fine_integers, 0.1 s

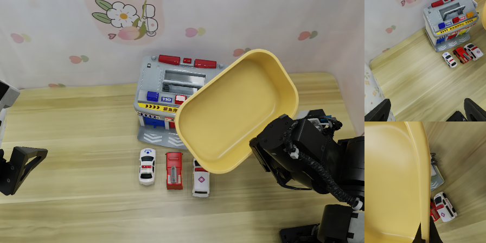R 185 -159 196, 65 22 -73, -59 -47 -66, 2. L 192 254 322, 55 -39 -74, -63 -77 -6, 94. Camera -47 25 752, 48 -7 -88, -14 -99 0
18474,-15930,19646,-22166,11815,-6767,244,19176,25430,32156,26002,-9603,10286,9374

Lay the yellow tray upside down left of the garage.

20778,-11630,21462,-20732,10052,-7773,0,19144,24415,32494,25175,-9837,10277,9400
